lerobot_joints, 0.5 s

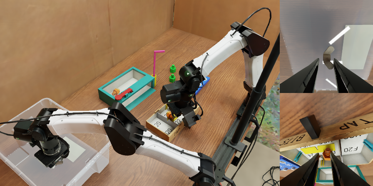R joints 55 113 76 -51 15 -105, 245 24 50, 23 -12 -97, 35 94 -3, 28. L joints 28 153 142 -71 4 25, 483 491 32, 15 0 -99, 3 -100 0, 36. Camera -44 666 779, 46 -60 -66, -79 -61 0
{"right_j1.pos": 55.2, "right_j2.pos": 112.9, "right_j3.pos": 76.2, "right_j4.pos": -51.2, "right_j5.pos": 14.7, "right_j6.pos": -104.5, "right_grip.pos": 31, "left_j1.pos": 27.5, "left_j2.pos": 152.9, "left_j3.pos": 141.6, "left_j4.pos": -70.7, "left_j5.pos": 3.6, "left_j6.pos": 25.4, "left_grip.pos": 40}

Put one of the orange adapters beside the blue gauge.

{"right_j1.pos": 54.7, "right_j2.pos": 113.4, "right_j3.pos": 72.9, "right_j4.pos": -46.7, "right_j5.pos": 14.4, "right_j6.pos": -104.5, "right_grip.pos": 30, "left_j1.pos": 27.5, "left_j2.pos": 152.9, "left_j3.pos": 141.6, "left_j4.pos": -70.7, "left_j5.pos": 3.6, "left_j6.pos": 25.4, "left_grip.pos": 40}
